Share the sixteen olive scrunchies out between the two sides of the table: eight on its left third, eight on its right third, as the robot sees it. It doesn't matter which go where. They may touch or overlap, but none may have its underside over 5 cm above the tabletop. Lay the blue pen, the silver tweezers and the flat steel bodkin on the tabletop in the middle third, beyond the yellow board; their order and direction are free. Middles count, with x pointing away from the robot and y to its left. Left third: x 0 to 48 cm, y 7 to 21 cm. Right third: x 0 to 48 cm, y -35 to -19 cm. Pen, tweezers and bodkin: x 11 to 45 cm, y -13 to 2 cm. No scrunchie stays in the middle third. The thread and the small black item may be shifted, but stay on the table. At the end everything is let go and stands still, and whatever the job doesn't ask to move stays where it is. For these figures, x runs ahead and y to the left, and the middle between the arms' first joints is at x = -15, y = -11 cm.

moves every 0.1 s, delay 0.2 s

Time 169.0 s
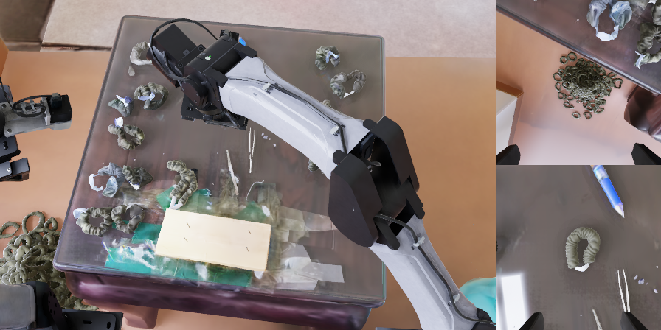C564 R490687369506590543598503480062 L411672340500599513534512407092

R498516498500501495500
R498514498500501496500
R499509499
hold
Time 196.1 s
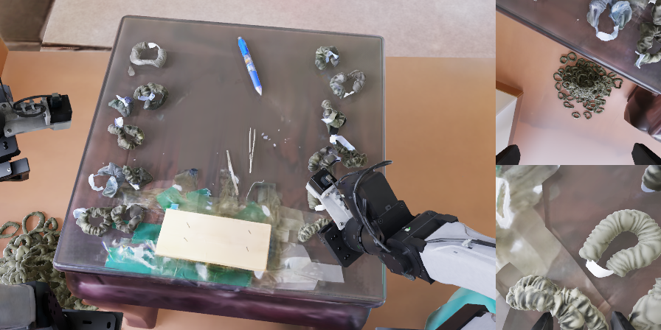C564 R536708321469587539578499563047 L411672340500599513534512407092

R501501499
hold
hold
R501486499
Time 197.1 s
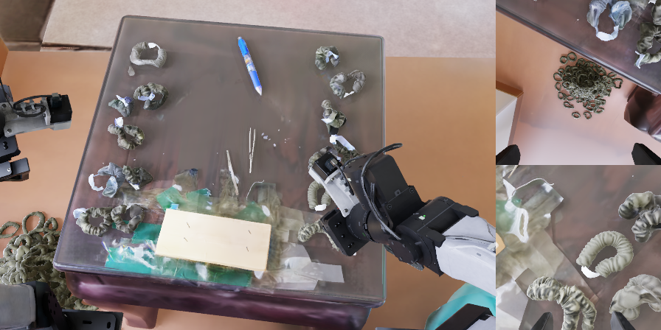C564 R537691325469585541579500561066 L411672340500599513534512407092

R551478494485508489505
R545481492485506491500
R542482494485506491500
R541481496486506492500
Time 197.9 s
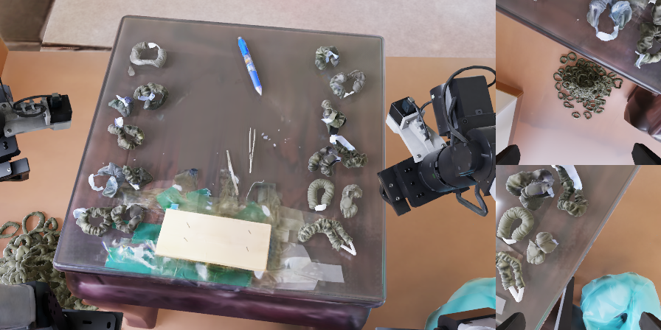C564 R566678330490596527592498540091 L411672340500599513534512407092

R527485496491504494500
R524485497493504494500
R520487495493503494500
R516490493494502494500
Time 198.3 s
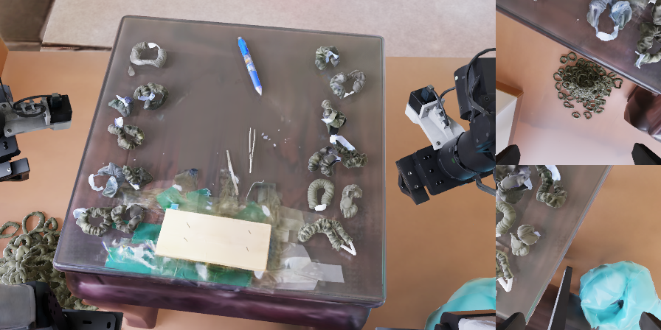C564 R573675331493598521593499536091 L411672340500599513534512407092

R515491493494502494500
R515491493495502494500
R516490495495502494500
R516489496496502494500
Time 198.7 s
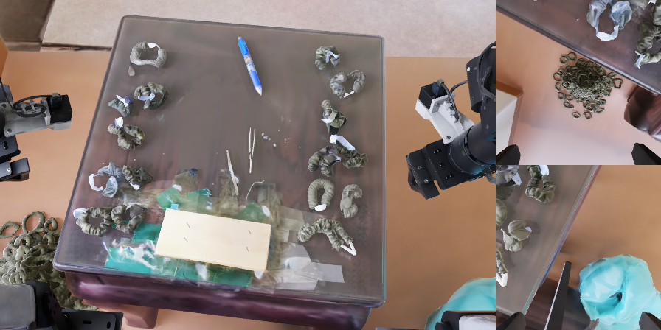C564 R575674331495598518594498534091 L411672340500599513534512407092

R515489496495502494500
R514490495495502495500
R511492494496501495500
R509493493496501496500
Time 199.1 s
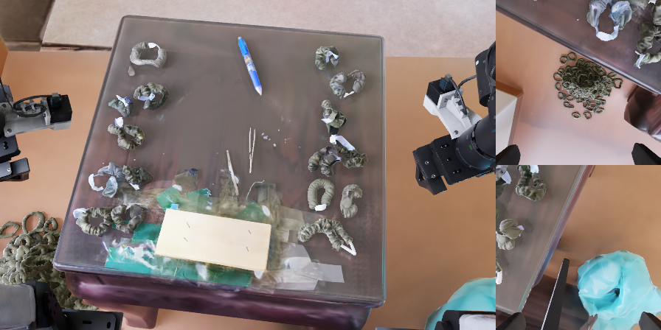C564 R578673332497599517594498533091 L411672340500599513534512407092

R507493493497500496500
R507493493497501496500
R507493494497501496500
R507493494497501496500
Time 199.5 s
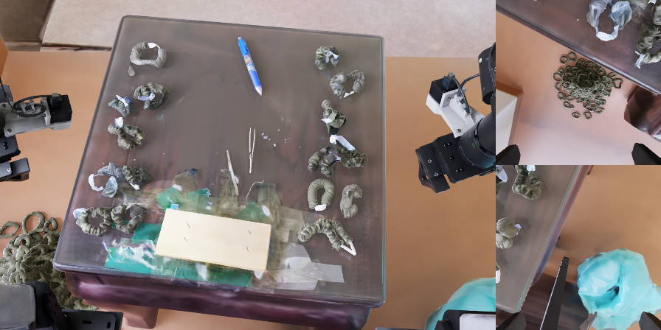C564 R578673332497599516595497533091 L411672340500599513534512407092

R506495494498501496500
R504497495498501497500
R503499496
R501499498
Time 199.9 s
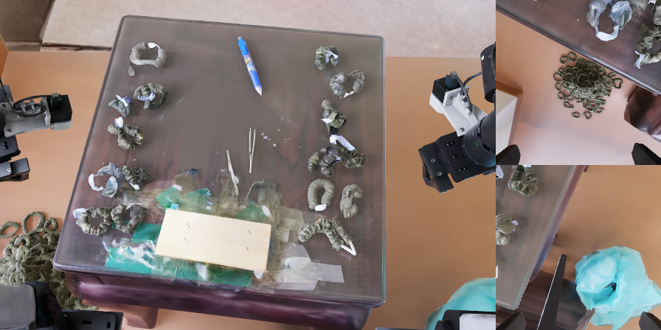C564 R580671331500599514595495532091 L411672340500599513534512407092

hold
hold
hold
hold
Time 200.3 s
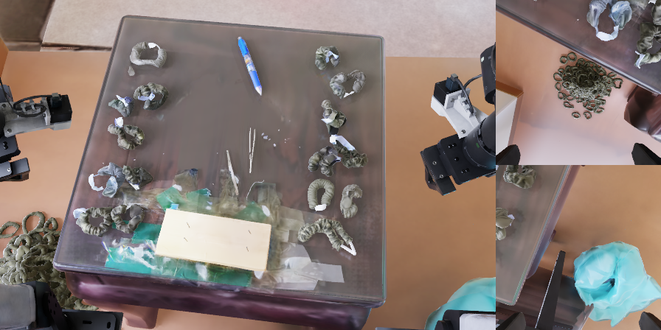C564 R580671330501599513595495532091 L411672340500599513534512407092

hold
hold
hold
hold
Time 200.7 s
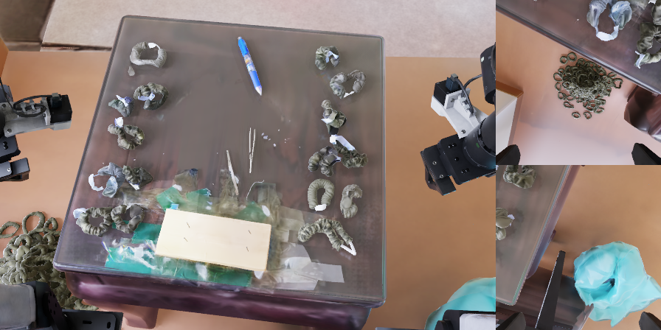C564 R580671330501599513595495532091 L411672340500599513534512407092

hold
hold
hold
hold
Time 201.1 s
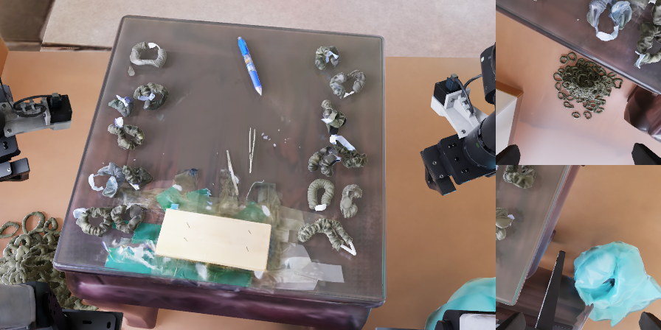C564 R580671330501599513595495532091 L411672340500599513534512407092

hold
hold
hold
hold
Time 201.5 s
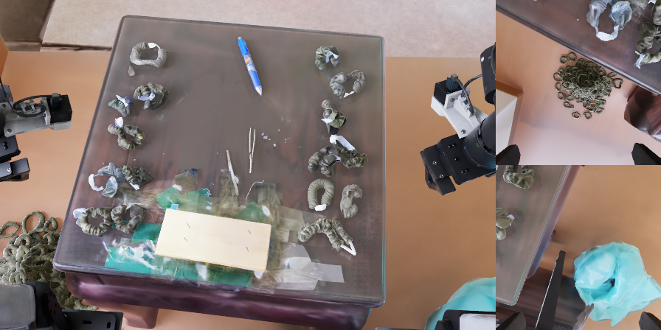C564 R580671330501599513595495532091 L411672340500599513534512407092

done
